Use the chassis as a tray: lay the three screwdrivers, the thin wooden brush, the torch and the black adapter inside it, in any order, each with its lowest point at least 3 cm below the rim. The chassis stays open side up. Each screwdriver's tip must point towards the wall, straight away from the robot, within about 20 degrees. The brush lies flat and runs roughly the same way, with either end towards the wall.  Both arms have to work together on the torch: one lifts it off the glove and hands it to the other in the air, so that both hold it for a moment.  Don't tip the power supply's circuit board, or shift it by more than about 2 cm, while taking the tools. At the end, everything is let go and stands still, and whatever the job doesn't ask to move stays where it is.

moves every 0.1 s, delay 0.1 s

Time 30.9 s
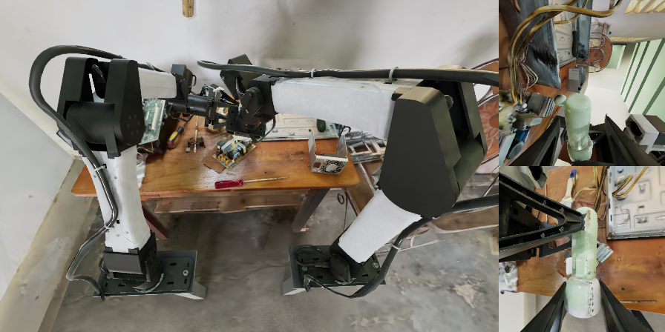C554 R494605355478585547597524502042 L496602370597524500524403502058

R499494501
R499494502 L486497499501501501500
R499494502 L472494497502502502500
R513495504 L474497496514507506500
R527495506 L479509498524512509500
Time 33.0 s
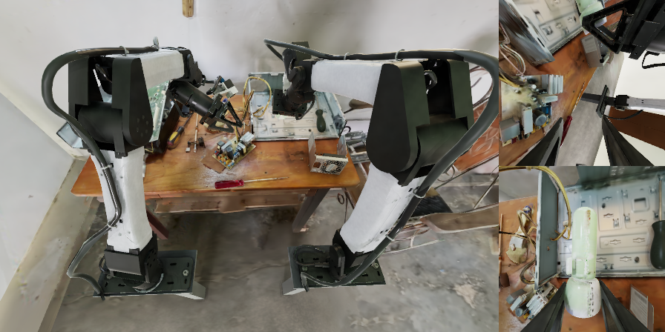C554 R530609384490584553599512499042 L494605356579558479545423456050

R518512521499496498490 L502514489507508510495
R519512524500496498490 L502515488507509511495
R526513529500497497490 L504516486508511512500
R520514520499497498490 L502514489507508509500
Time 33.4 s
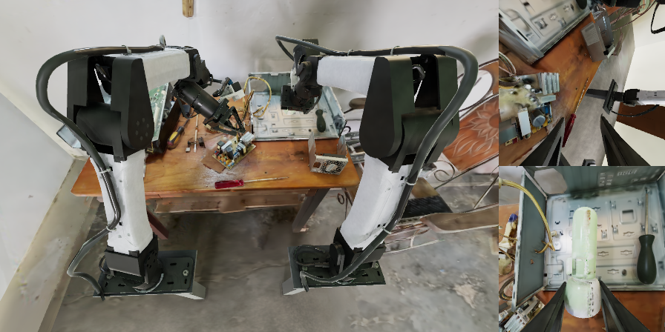C554 R538611392493584554600509500042 L496606353572565477546430446046

R519513520499497498490 L501514490507508510500
R520513523500496498490 L501515489508509511500
R526514529500497497490 L504516487509511512500
R521515519499497498490 L502514489506508510500
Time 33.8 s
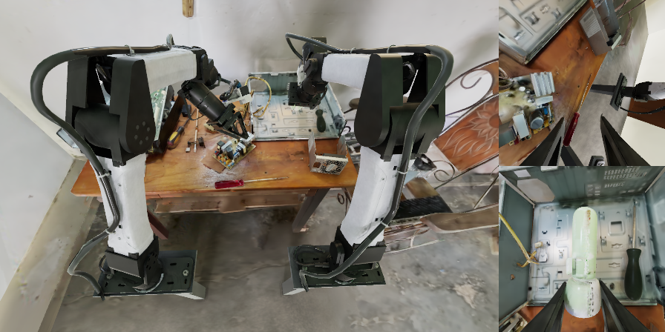C554 R545613401495583555600506500042 L498608350565572477546438436046

R520516519498497498490 L500514490506508510494
R521516522499497498490 L500516490508508511494
R526517528499497497490 L502517487509510512500
R520518517498497498490 L501514489506508510500
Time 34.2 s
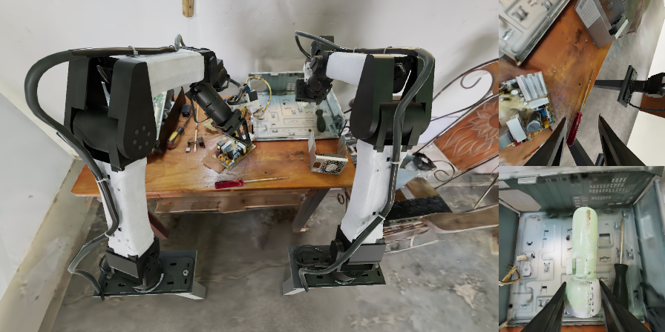C554 R553615409498582557600502500042 L500610347557579478544447428040

R514525517497497499490 L500513490507508511500
R509530521497497499490 L500516490509509512500
R508533523498497500490 L502516488509510513500
R506542516496498500490 L503516485511512514495
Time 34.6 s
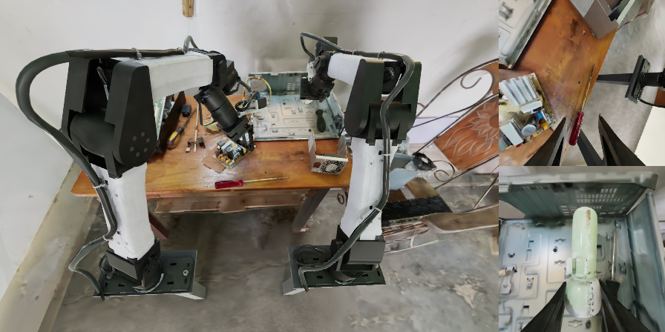C554 R558619418500582557600499501042 L503611344549585479541457420040

R504544511497498501490 L502517486512512515495
R501534508 L499516489509510514500
R500522503 L500516489510510515500
R500512501 L500518489512511516500
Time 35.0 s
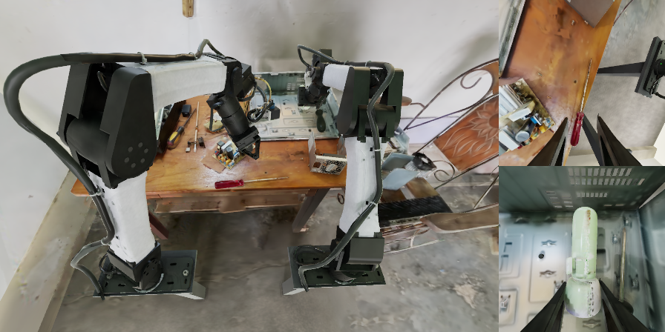C554 R559630421501583555600498501042 L506613339538591483534470411036

R500507502 L499515491510509513500
R500508501 L498514492509509513494
R500508501 L497513494509508512494
R500507499 L497514493509508512500
